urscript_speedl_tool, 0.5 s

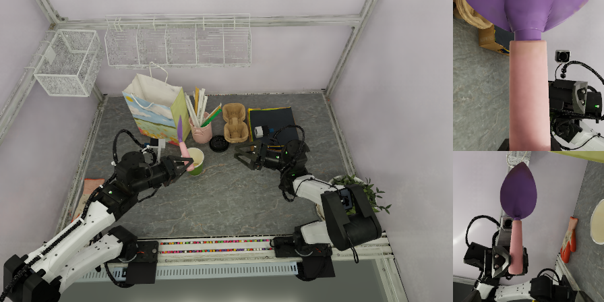R 39 716 439, -98 -4 22, 0 98 19, 70. L -121 703 390, 80 27 53, 35 -94 -5, 26. Camera 955, 0 85 53, 100 0 0

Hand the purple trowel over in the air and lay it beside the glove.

speedl(in_tool([0.001, -0.001, 0.000, 0.00, -0.01, 0.00]), a=5) # right
rq_move(61) # right
speedl(in_tool([0.034, -0.078, -0.113, 0.89, 0.13, 0.10]), a=5) # left
rq_move(255) # left
